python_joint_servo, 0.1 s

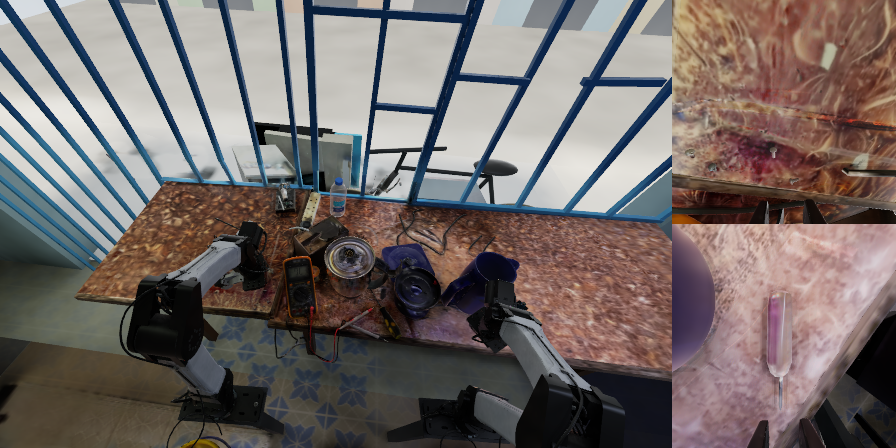R joints -15 70 34 -39 15 41, 209 -410 57, 19 -31 -93, -85 -52 0, 19. L joints -4 96 64 -50 4 -110, 322 275 73, 14 -8 -99, 96 27 11, 21. Camera -83 30 858, 65 2 -76, 6 -100 2
right.servo_j([-0.260, 1.222, 0.601, -0.679, 0.257, 0.724])
right.gripper.move(0.019)
left.servo_j([-0.071, 1.682, 1.122, -0.869, 0.072, -1.920])
left.gripper.move(0.021)

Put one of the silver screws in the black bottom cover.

right.servo_j([-0.261, 1.220, 0.598, -0.680, 0.262, 0.723])
right.gripper.move(0.018)
left.servo_j([-0.073, 1.682, 1.119, -0.883, 0.068, -1.919])
